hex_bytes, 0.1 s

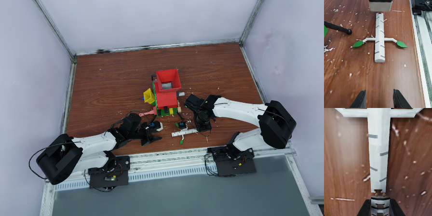R 176 896 352, 0 100 1, -19 -1 98, 20. L -36 887 310, 80 57 16, 20 0 -98, 31. Camera 936, -2 89 46, 100 2 0

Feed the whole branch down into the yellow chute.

7FA80180A800800800D49800800800800800800A36
